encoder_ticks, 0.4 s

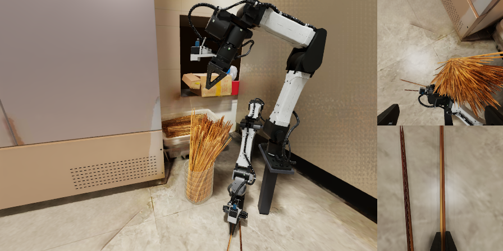R joints 75 191 132 14 0 0, 158 376 19, 18 68 -71, 97 -25 0, 5. L joints 12 78 98 -83 6 12, 280 274 605, 46 -1 -89, -2 -100 0, 94. Camera 252 908 681, 15 -92 -35, -99 -16 0
2904,4225,3554,2207,2047,2051,5,2185,2935,3163,1099,2112,2181,94

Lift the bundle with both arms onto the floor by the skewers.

2902,4173,3477,2228,2060,2060,28,2133,2929,3155,1106,2090,2134,62
